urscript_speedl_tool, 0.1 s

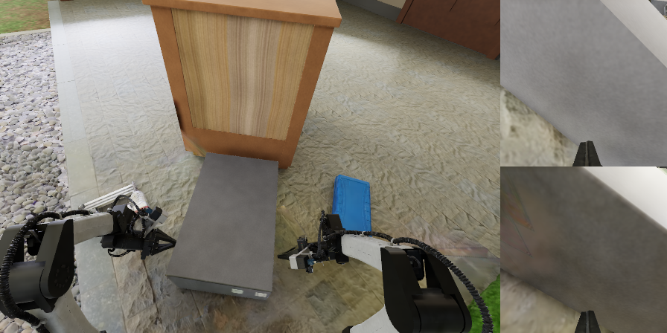R 143 716 225, -92 38 -1, -20 -46 86, 0. L -205 720 260, 93 36 6, 27 -56 -78, 0. Camera 789, 5 77 64, 100 -6 0

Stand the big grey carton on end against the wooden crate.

speedl(in_tool([-0.002, -0.001, -0.004, 0.00, 0.00, 0.00]), a=5) # right
rq_move(255) # right
speedl(in_tool([-0.004, -0.002, 0.001, 0.00, 0.00, 0.00]), a=5) # left
rq_move(255) # left
